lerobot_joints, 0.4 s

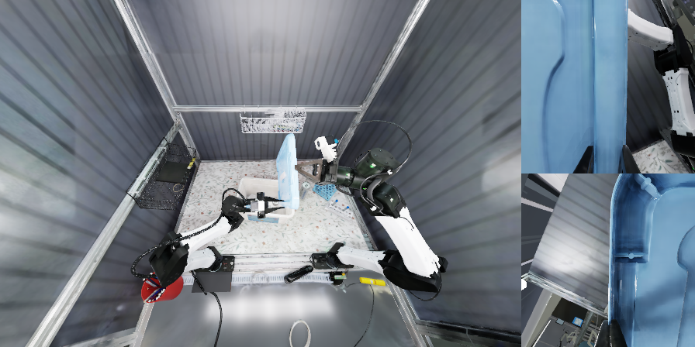R joints 37 65 97 -25 -42 65, 160 -48 581, 19 98 10, 49 -1 -87, 1. L joints -44 70 37 60 51 8, 146 -16 383, -14 -95 29, -88 -2 -47, 21. Camera -121 68 902, 63 -1 -77, -2 -100 0
{"right_j1.pos": 37.2, "right_j2.pos": 64.5, "right_j3.pos": 97.1, "right_j4.pos": -25.5, "right_j5.pos": -41.6, "right_j6.pos": 65.5, "right_grip.pos": 1, "left_j1.pos": -43.9, "left_j2.pos": 70.1, "left_j3.pos": 37.1, "left_j4.pos": 60.1, "left_j5.pos": 51.4, "left_j6.pos": 8.0, "left_grip.pos": 22}

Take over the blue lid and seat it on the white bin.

{"right_j1.pos": 37.1, "right_j2.pos": 64.8, "right_j3.pos": 97.7, "right_j4.pos": -25.5, "right_j5.pos": -41.8, "right_j6.pos": 65.2, "right_grip.pos": 15, "left_j1.pos": -43.9, "left_j2.pos": 70.4, "left_j3.pos": 37.2, "left_j4.pos": 60.4, "left_j5.pos": 51.8, "left_j6.pos": 8.1, "left_grip.pos": 0}
